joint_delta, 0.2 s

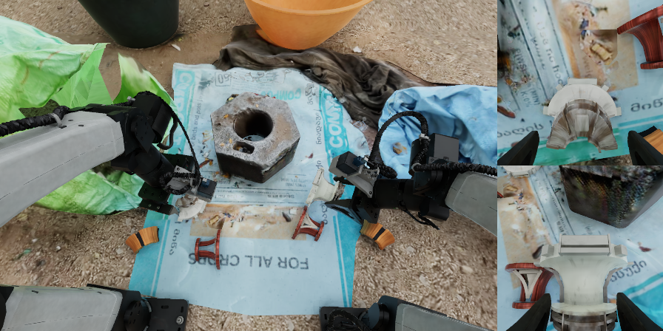R joints -15 83 38 -35 -46 -77, 259 -176 73, 29 66 -69, 91 -41 0, 63. L joints -6 90 55 -56 11 99, 246 171 65, -4 -19 -98, -97 25 -1, 84. Camera 53 -2 571, 47 4 -88, 4 -100 -2

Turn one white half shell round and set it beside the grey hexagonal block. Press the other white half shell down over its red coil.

R497498497501484500496 L494508500496501493501
